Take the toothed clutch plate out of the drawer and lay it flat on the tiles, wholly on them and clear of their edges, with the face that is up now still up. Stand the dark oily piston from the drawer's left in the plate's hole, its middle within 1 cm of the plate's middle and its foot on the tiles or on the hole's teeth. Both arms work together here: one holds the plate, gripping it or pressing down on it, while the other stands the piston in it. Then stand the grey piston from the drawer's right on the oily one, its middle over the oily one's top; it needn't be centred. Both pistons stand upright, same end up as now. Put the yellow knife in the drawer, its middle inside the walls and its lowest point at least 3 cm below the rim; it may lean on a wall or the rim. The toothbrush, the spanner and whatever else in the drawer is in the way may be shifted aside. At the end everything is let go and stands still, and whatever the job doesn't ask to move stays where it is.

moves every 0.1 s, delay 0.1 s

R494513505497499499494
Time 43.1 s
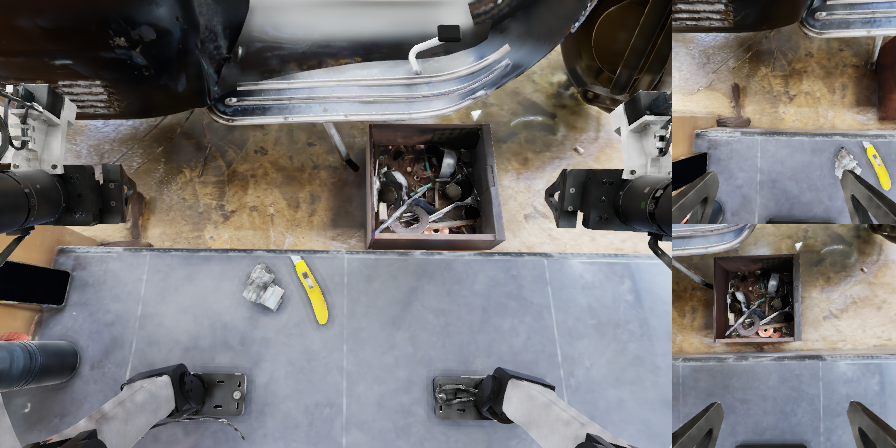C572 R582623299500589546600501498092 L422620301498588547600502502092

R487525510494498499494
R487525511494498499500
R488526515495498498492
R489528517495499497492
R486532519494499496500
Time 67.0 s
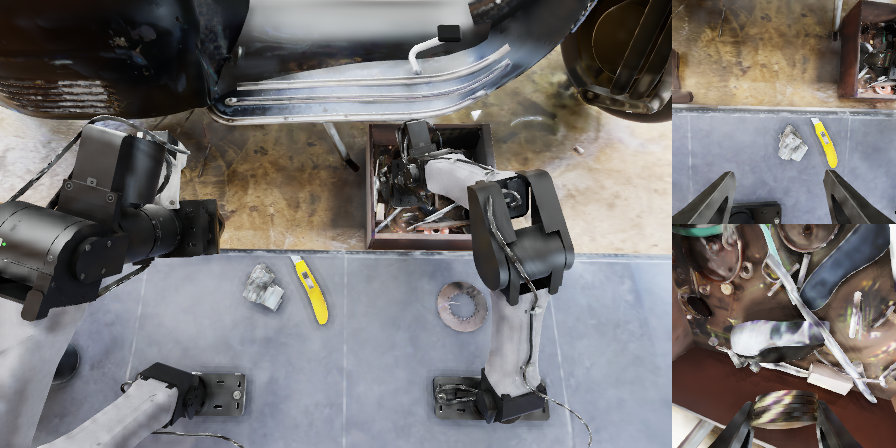C572 R534715340487596524509525404045 L455634291510593535599488503064

R516457485 L522508493500493496500
R515456485 L521509494500491496494
R516457481 L526510494500491496494
R518453476498498501500 L534514491499493495495
R515460480498498501500 L523510496500493496500
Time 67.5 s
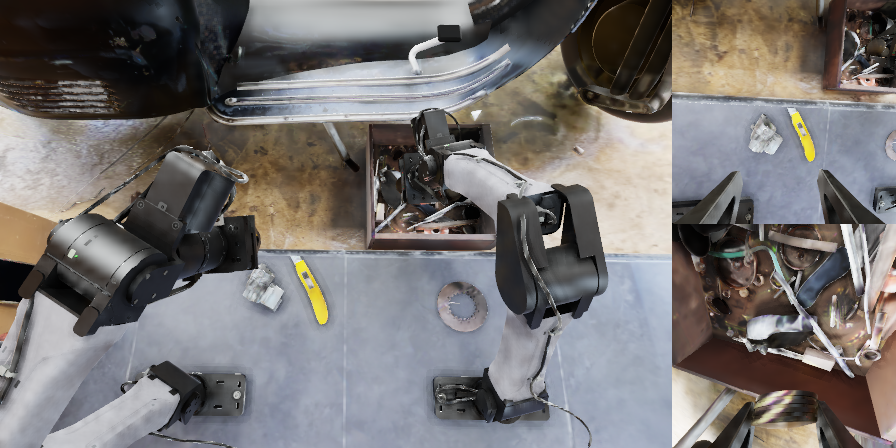C572 R539702337488596525508526404045 L469639286515593532598482506057

R515461476497497502500 L523512497499492496491
R516465469495495503500 L528514497499492496492
R518462462494494504500 L536518493497493496500
R514467468496495504500 L525514497498493497500
R512471463495494505500 L525514498498492497494
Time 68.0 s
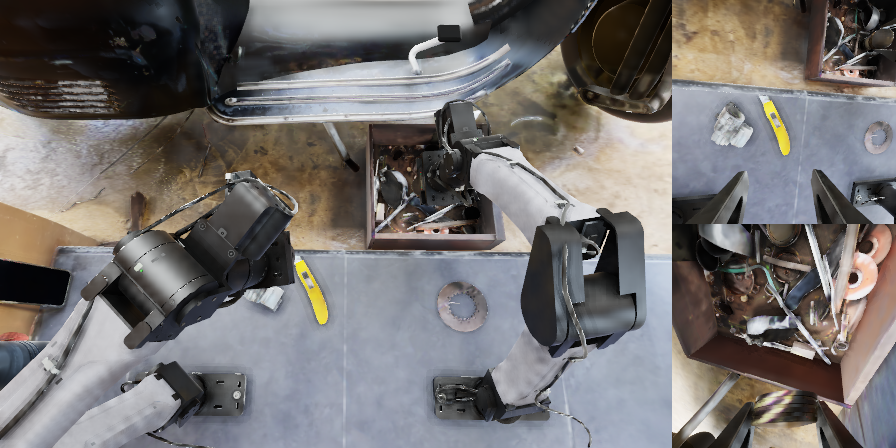C572 R546690331488597523509524403045 L481644283520594529597476509048

R511478456493492506500 L528515496499493496494
R514479448490492507500 L536519492498494496495
R510480459493493506500 L526515496498494497500
R508482458493492507500 L527514498498493497490
R507485453492491508500 L530514497498493496491
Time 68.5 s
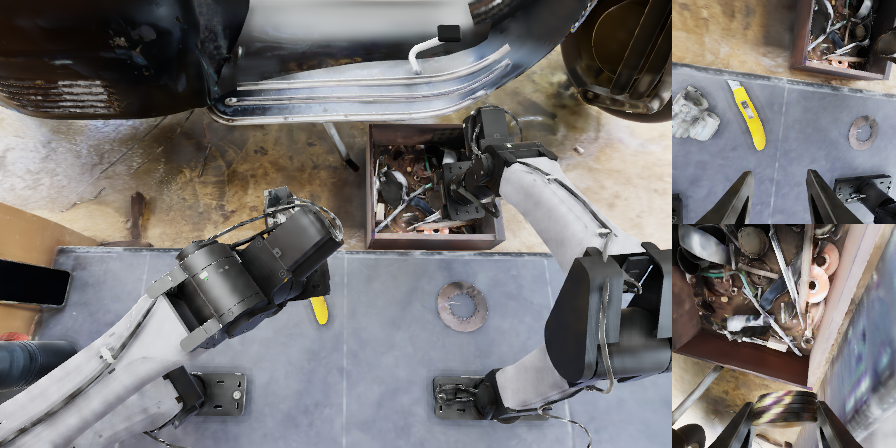C572 R551685320484598515514518403045 L492649280524593527595472514037

R510486444490491509500 L537518492498494495500
R507486455492492508500 L527514495499495496500
R506486455493492508500 L527514496498494496494
R505487452492491509500 L531515495498494496494
R509487443490491509500 L539519491497495495495
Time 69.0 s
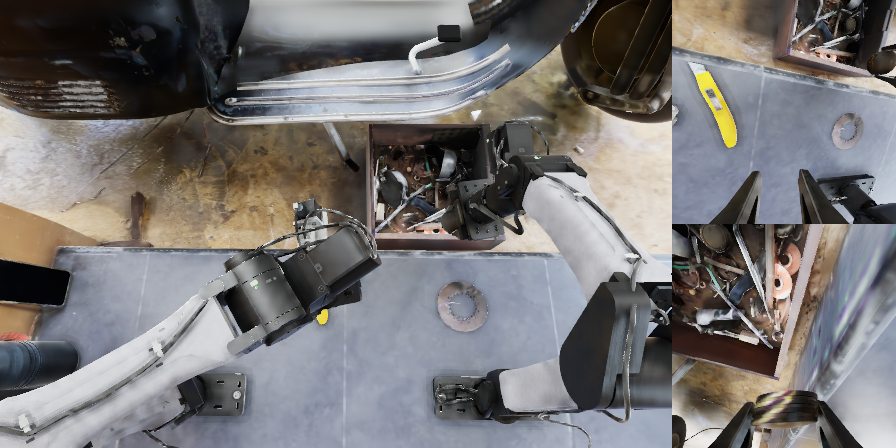C572 R557684307478598505520510403045 L504654277528593524593468518027

R505487454492492508500 L530514494498496496500
R504486453492491509500 L530512496498495495491
R503487449491491510500 L533512495497495494492
R507487442490491510500 L541516491496495494500
R502487451491493509500 L533510493497496494500
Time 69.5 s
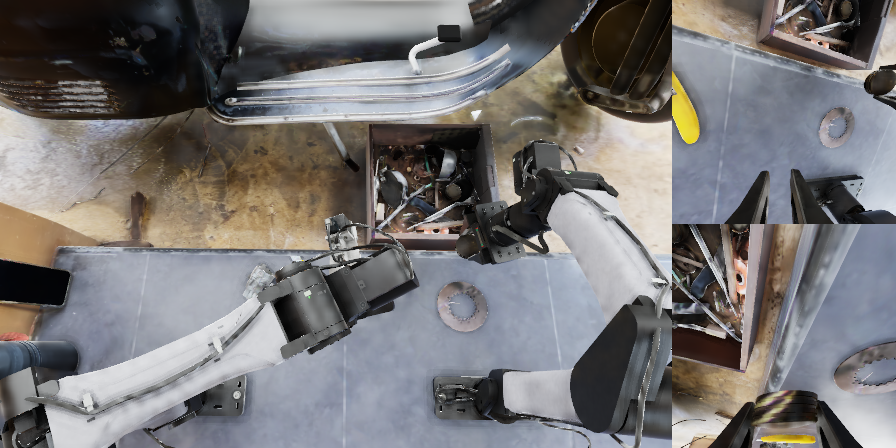C572 R563682294474596495527502404045 L516662273530593521591465522017

R499487456492493509500 L536507493497496493494
R497488459493493509500 L540504493497496491494
R499488456492494509500 L548508490496496491495
R497488463493495508500 L537505492497497492500
R494488471495496507500 L538506493497497492495
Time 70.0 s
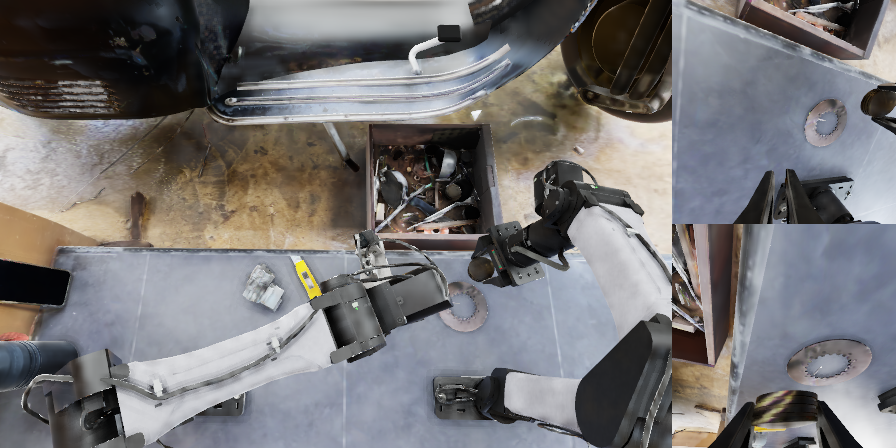C572 R567680284471595487532497405045 L529668270534592519589462526009

R491489477496497507500 L540507493497497492500
R491490479496499506500 L547512491496497492500
R492490481497500506500 L537509492497498493505
R492490481497500506500 L533513497497498494500
R492491484497500505500 L530515501498498494500
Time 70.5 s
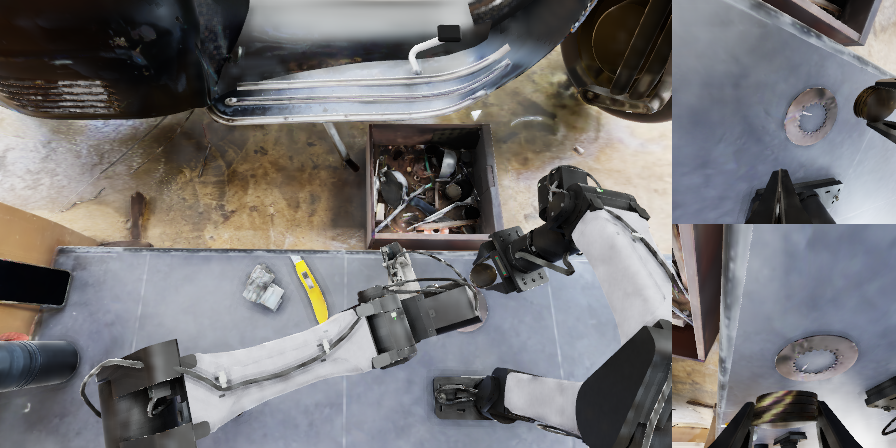C572 R566679281469594486535497406045 L540674267539591517586458529001

R493494488497500504500 L530519502498498495500
R495498492497500503500 L527519500499499496500
R498500496 L523510499499499495500
L521506500500500495500
L519505501500500496500
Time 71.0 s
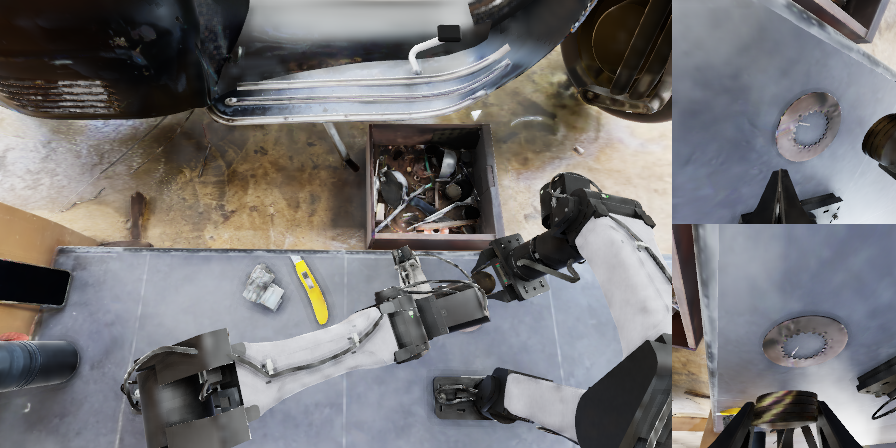C572 R565678278465592483535496406045 L546682268540590517585456531001

L517507501499500497500
L515508500
L514507500
L514506500
L514506500
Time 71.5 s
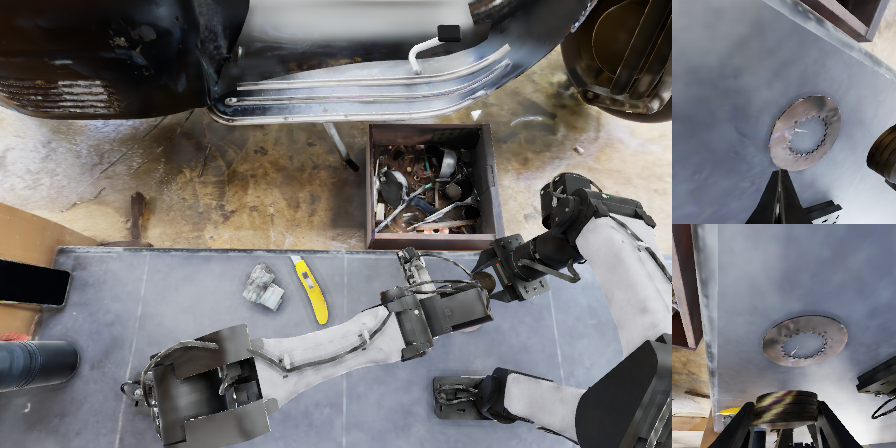C572 R565678278465592483535496406045 L549685269541590517584456531001

L513505500
L511503500
L510500500
L510499499
L509499499
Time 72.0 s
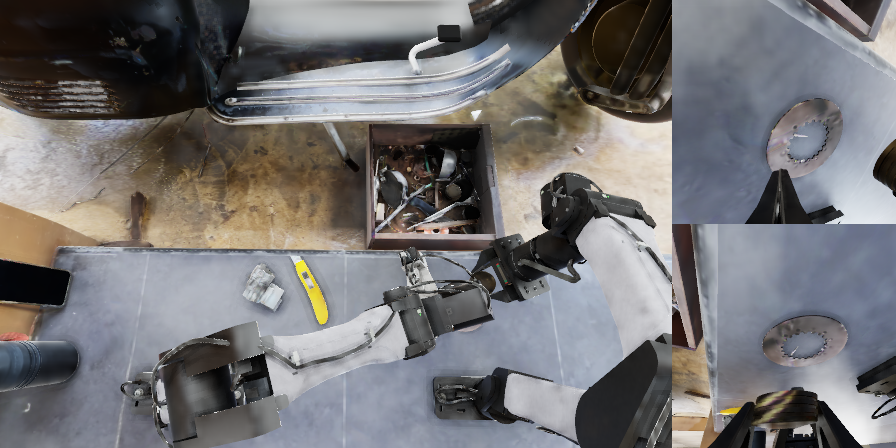C572 R565678278465592483535496406045 L550687269541590517584456531001

L509500499
L508500499
L506500499
L504500498
L502500499
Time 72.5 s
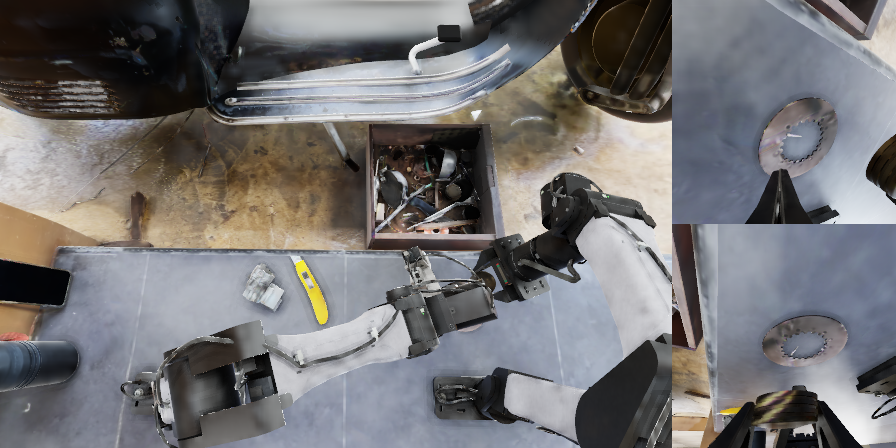C572 R565678278465592483535496406045 L551687269542589516583455532001

hold
hold
hold
R498510492 L501507498
R495518485 L502513497
R495521483 L502516497
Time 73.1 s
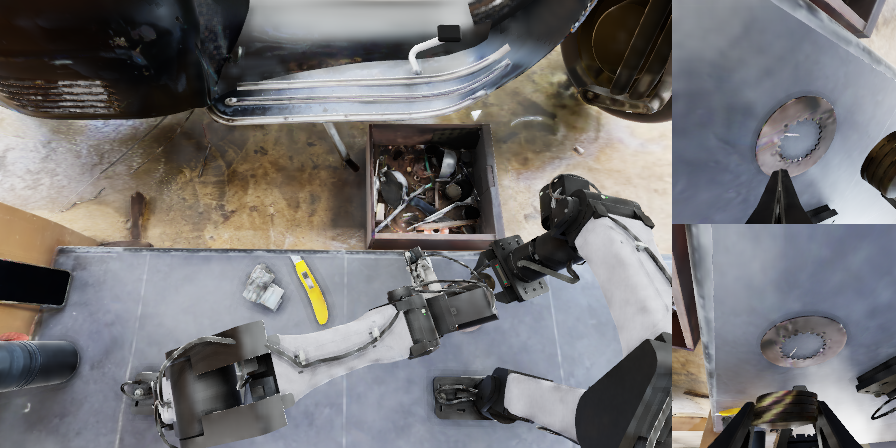C572 R564680275465591480535493407045 L553688269543589516583454531001

R496517489504500499500 L499516498
R498512497507500498500 L497515499
R498511499507500498500 L495514499
R499509499506500498500 L493515499
R499506501506500498500 L491516498
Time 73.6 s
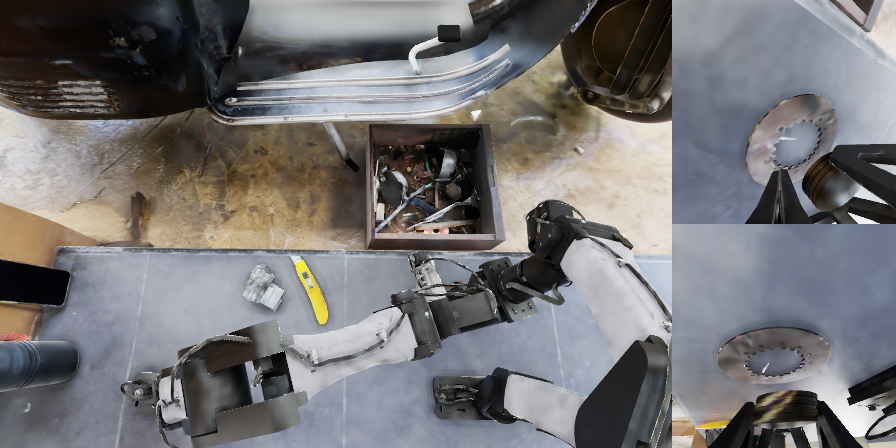C572 R562687269464591479535492407045 L555690269545588516582452531001

R500503503506500498500 L489518498500499503500
R500500505505500498500 L488519498500499503500
R500500505505500498500 L488518498500500504500
R500499504504500499500 L488518499500500504500
R500499504504500499500 L487518499500500503500
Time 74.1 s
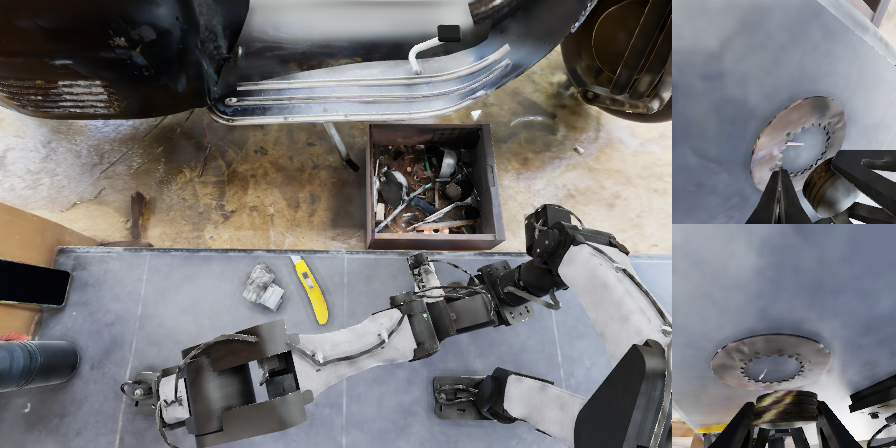C572 R562688269465592481535494407045 L555693268545588516582452531001

R500499503503501499500 L487517498500500503500
L487515499500500503500
L488512499500500504500
L488512499500500504500
L487512499500500504500
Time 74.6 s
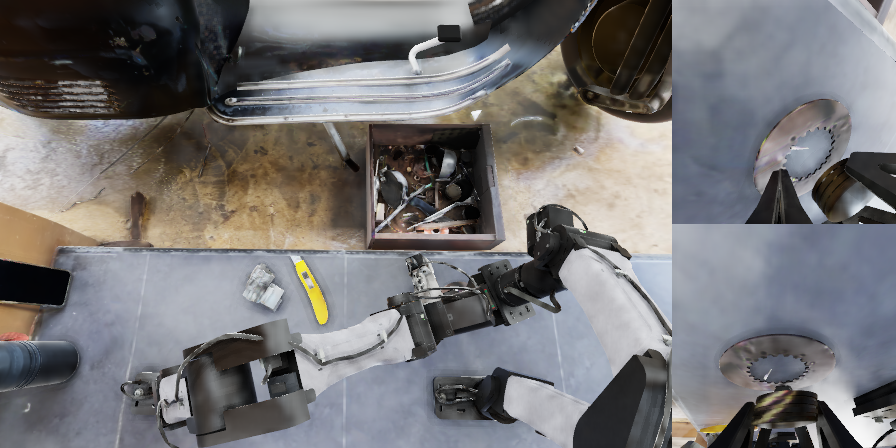C572 R562687270466592484534496406045 L555694268546587516582451531001

L487512499500500504500
L487512498500500505500
L486512498500499506500
L485512498499499506500
L485512498499499506500
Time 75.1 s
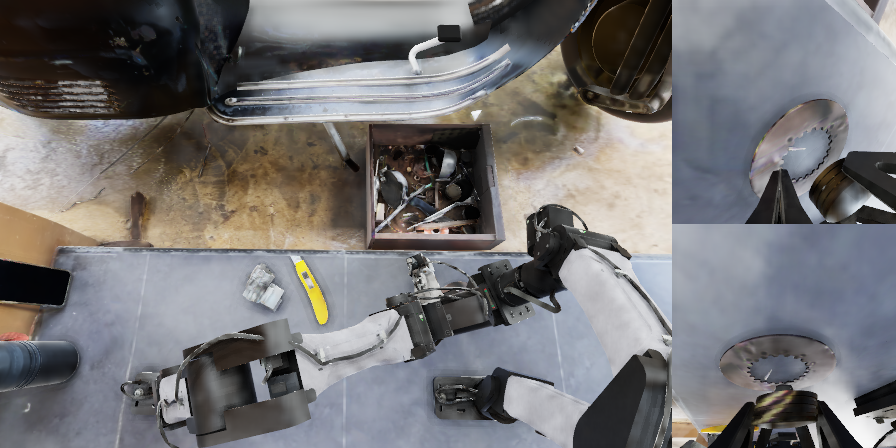C572 R563688270466592484534496406045 L555694268548586517581449531001

L485512498500500506500
L486512498500500506500
L486512498499500506500
L486511498499499506500
R497507501 L486512498499499507500
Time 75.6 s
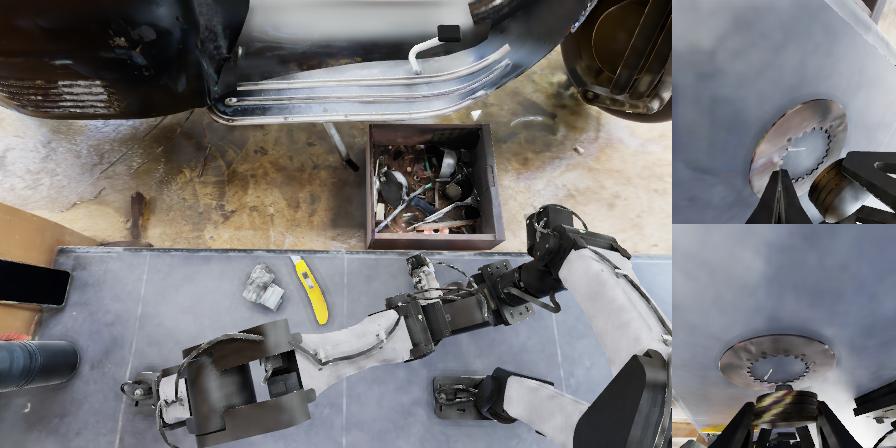C572 R562688270466592484534496406045 L556694268548586517580449531001

R495515503 L486511498499499506500
R495518503 L486511498499500506500
R498519504 L487511498499500506500
R499513504 L487511498499499506500
R500508504 L487511498499499507500
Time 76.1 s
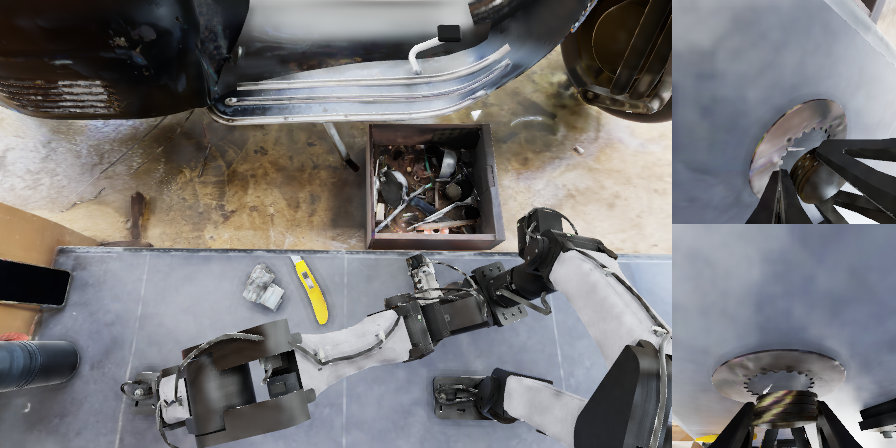C572 R561692270466593484535496406045 L556694268549586517580448531001

R500505503 L486511498499499507500
R499504501 L486511498499500507500
R499504500498500501520 L486511498499500507500
R499504499498500501520 L487511498499499507500
R499503499498500501513 L487511498499499506500
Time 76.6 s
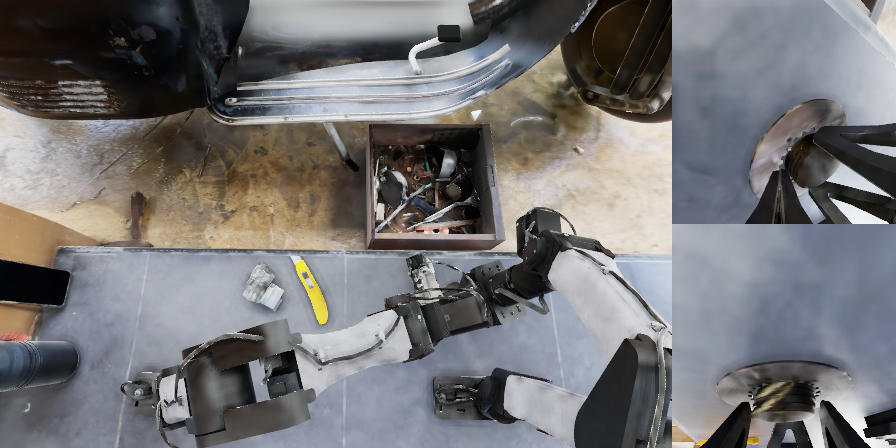C572 R561693270466593484535496406063 L556694268549586517580448531001

L487510498499499506500
L486511498499500507500
L487511498499500507500
R503485502 L490508498499499507500
R506470504 L493504499499499507500
R506469504 L494504499499499506500
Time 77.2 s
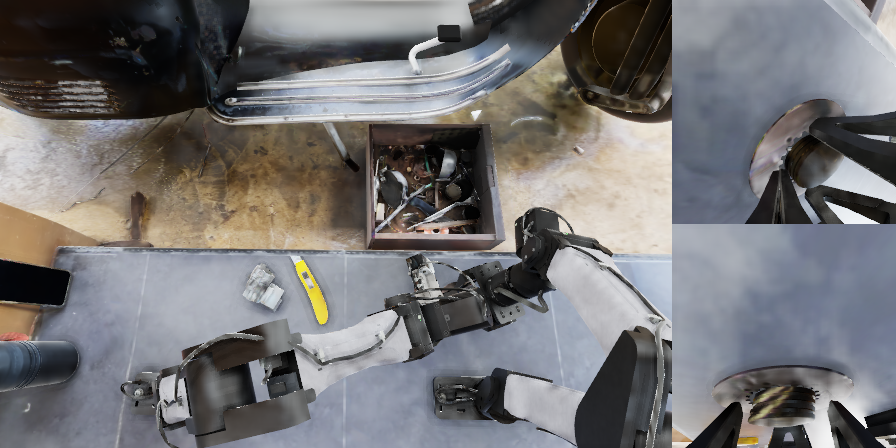C572 R561692271466592483534496406064 L556694268549586517580449531001

R507469510503493497500 L497501499499500506500
R507474512504487495500 L502497499500500506500
R507482520506481492500 L499486499500500505500
R508490524507477490500 L496476499500500504500
R509499523505477489500 L491463498
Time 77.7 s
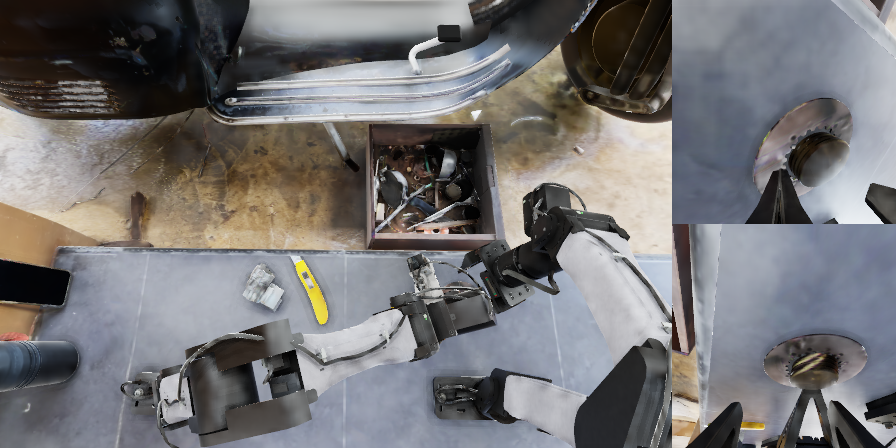C572 R562684280471595488546503411064 L554694268544589515583454531001

R511502524506478488500 L486450498
R511501523507482489500 L489445499
R512500527509481489496 L485442501505498498507
R513500531511480488500 L478446503507497501507
R512500530510482489500 L476455503508497503505
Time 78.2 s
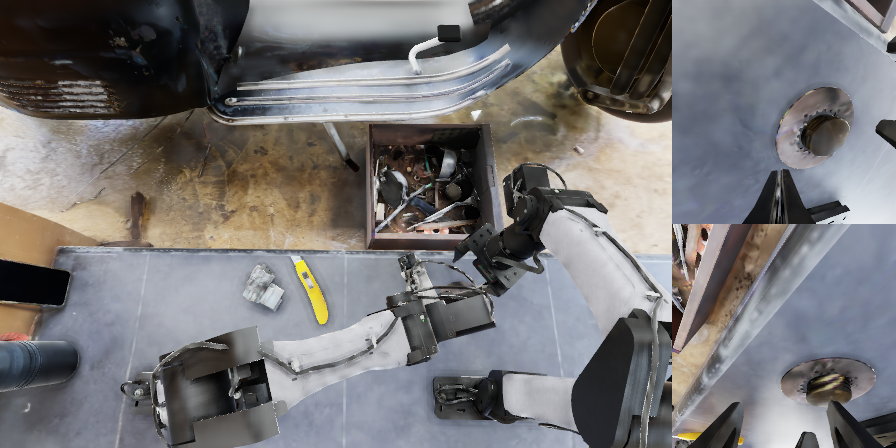C572 R562686286481597487565502424061 L547684266538591515586459532005

R512500532511482489500 L467464505509495508509
R513500535511481488500 L460472506511494511509
R512500533511482489500 L462476507511494511500
R512500535511481489500 L459475508512493512509
R512500536512480488500 L458473509513493512509
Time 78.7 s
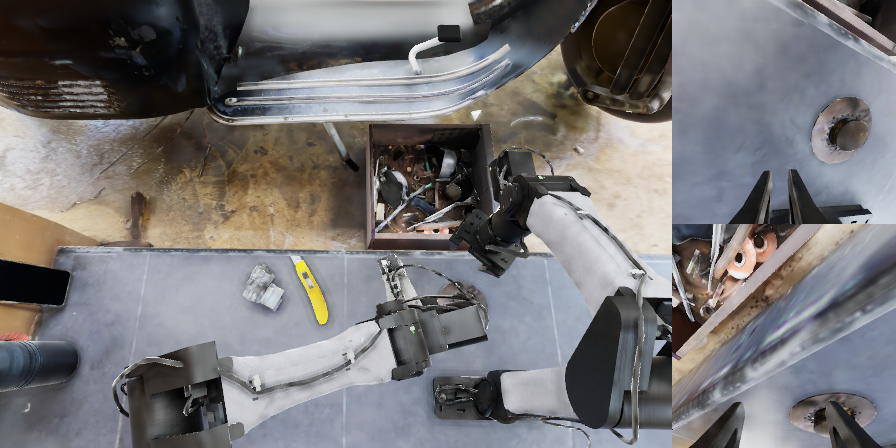C572 R563688294491599492579503439061 L534680265521595523590472533019

R512499535511482489500 L461473509513493510500
R511498537512481489495 L458473509513493511509
R512498539512481488495 L456474509514492513508
R511498536512482489500 L460475509513493511500
R511498538512481488500 L457475509514493512509
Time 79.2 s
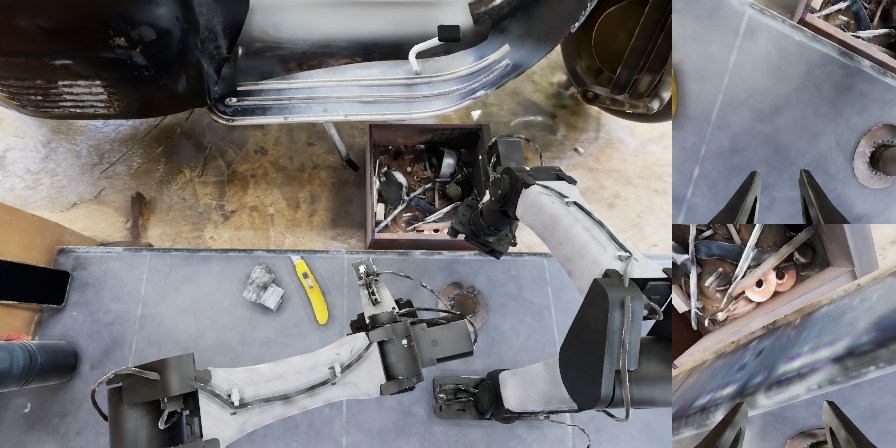C572 R564690303499600500590501457057 L519678266501594534592486536031

R511497539513480488500 L453474509514493513509
R511497538512482489500 L458474509513493512505
R511496539513482489500 L457480512513494511507
R511496541513482488500 L455486515513494511507
R510495541513482488500 L456489515512495510500
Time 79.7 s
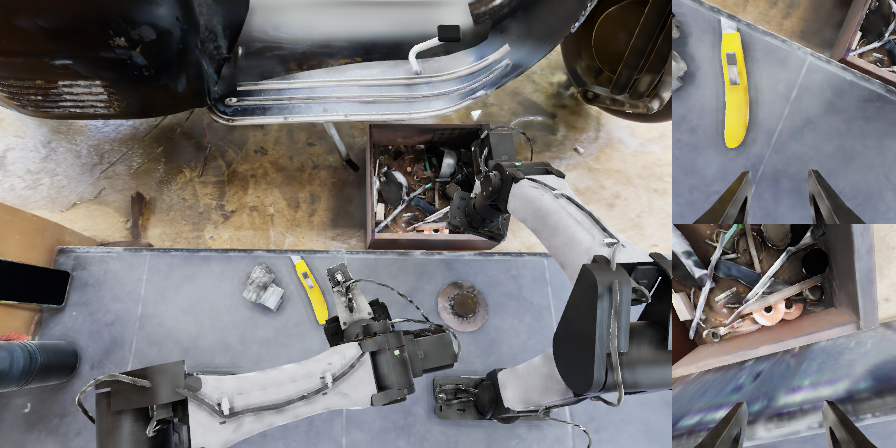C572 R566692310504600508597498476057 L503678266482589543591499540046

R511502547514481488500 L466495518510496505500
R512509552515481488500 L474501521508497501500
R512509549514484489500 L484500522507498497500
R513514547513488490500 L498493518507500494500
R513517548513491491500 L508486514507501493500
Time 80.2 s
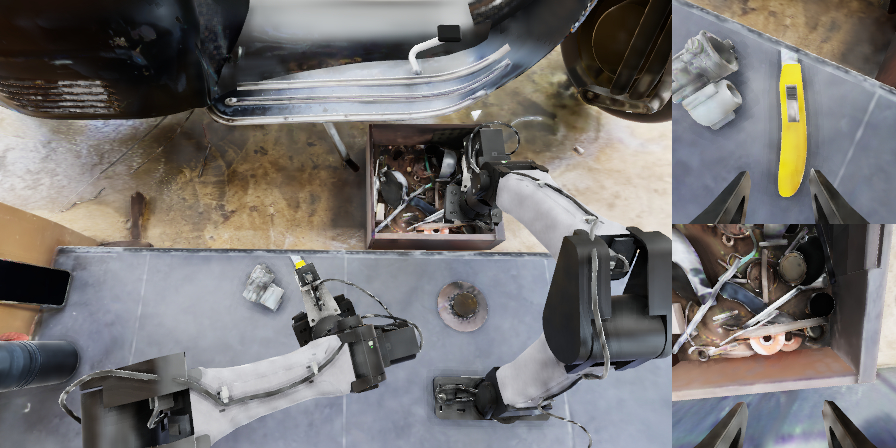C572 R567700320508598517600492496057 L490685269471585544589507545046

R515522549513493492500 L510483512506501493500
R514515543511495493500 L508483511506501494500
R515515542511497494500 L507483510505501495500
R516515543512499495500 L506483510505501495500
R517518542511500495500 L505484509505501496500
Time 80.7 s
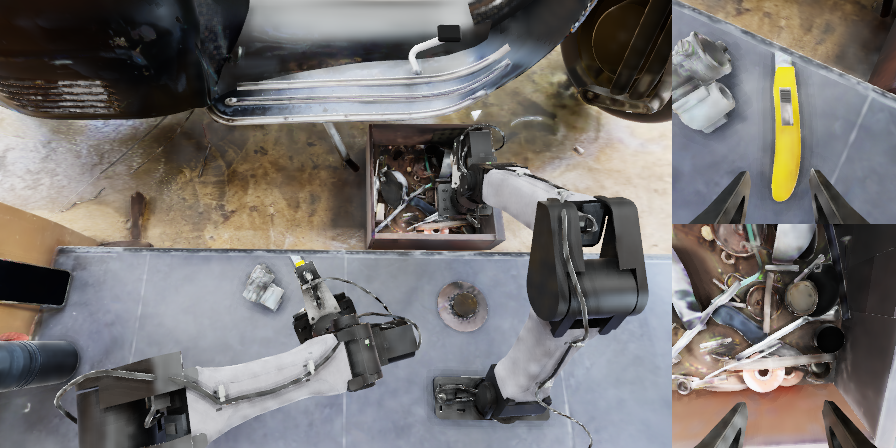C572 R567711328509597521600490502057 L492683271474585547590503544046

R518518536509500495500 L505489507504501497500
R516508532509500495500 L505494504
R515503531510500495500 L504497502
R514502530509501495500 L504497501
R514503529508501495500 L503498501
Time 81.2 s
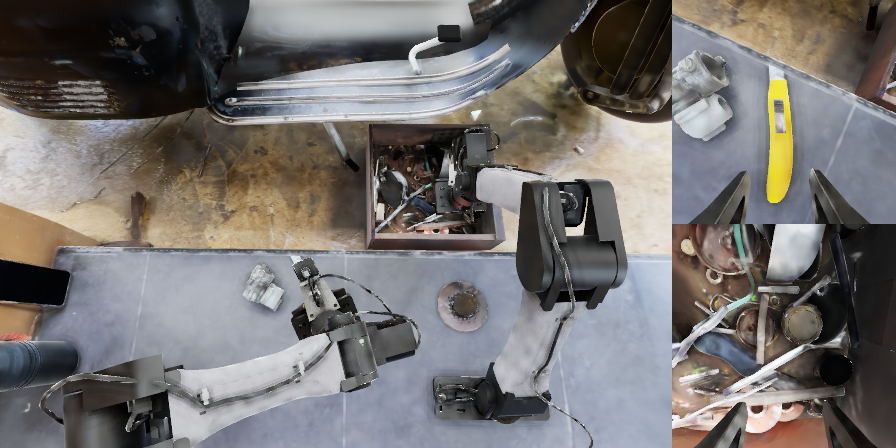C572 R568720333509597524599490502057 L492681272476583550590500543046

R515503526508501495500 L502499500
R516502524507501495500
R516501524507501495500
R515501524507501495500
R515501523507501495500
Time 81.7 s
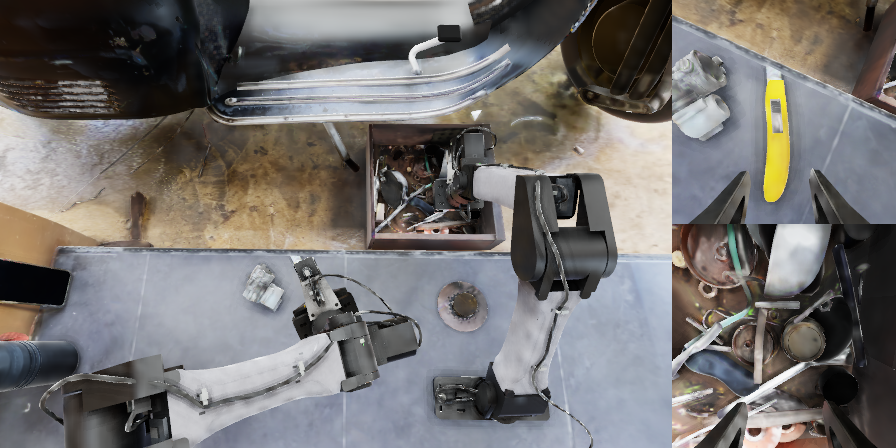C572 R569723336509597524599490502057 L493680272476583550590500543046

R515499521507501496500
R515496520507501495500
R514494519507501495500
R513494519506500496500
R513494518506500496500
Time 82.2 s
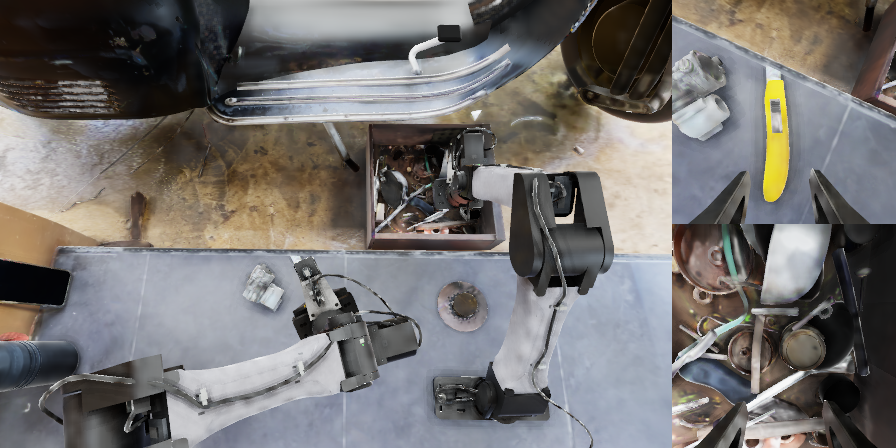C572 R569725336509596525599490502057 L493680272477583550590500543046

R513494518506500495500
R512495515505501496500
R508497509503501497500
R504499504
R502500501
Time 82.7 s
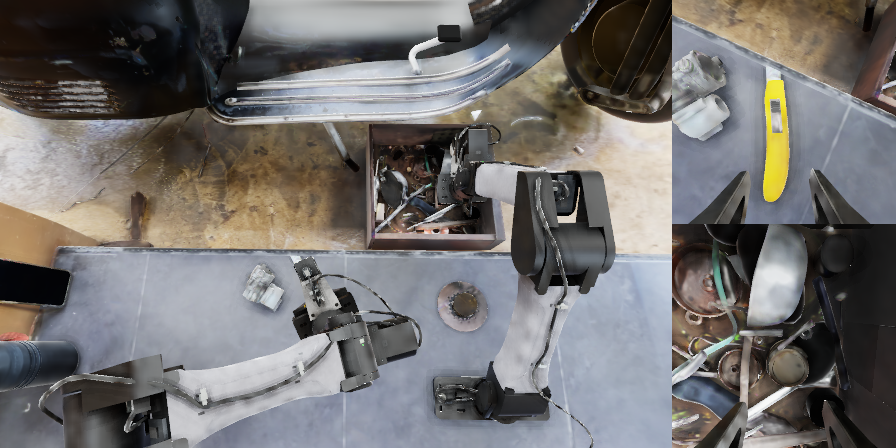C572 R572723341513595530599487501057 L493680272477583550590499543046

hold
hold
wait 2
R501503505
R502507509
R503513509 L498508503
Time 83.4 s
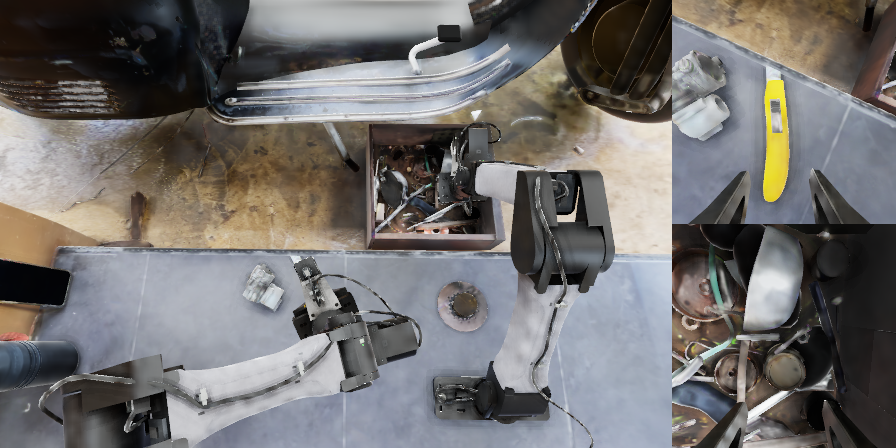C572 R572724343513594531599486500057 L493680272477583550590499543046

R503518505 L496516505
R502519502497499500500 L493524508
R501517503 L489530508
R500513505 L490531508499501503500
R500511503499500501500 L491532508499501503500
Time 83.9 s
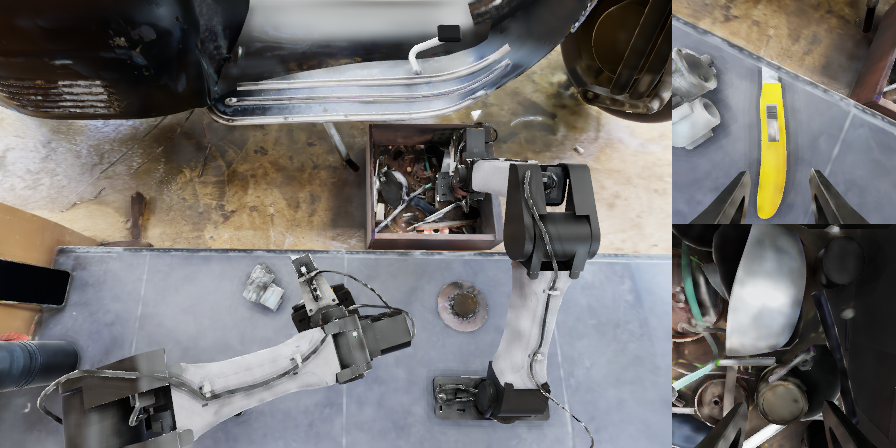C572 R574731345514595528599486501057 L492685275479584551590496544046

R500507502 L491532507498501504500
R500504501 L490530505498501505500
L492524502498502505500
L492519500498502505500
R498501499 L492516499498501505500
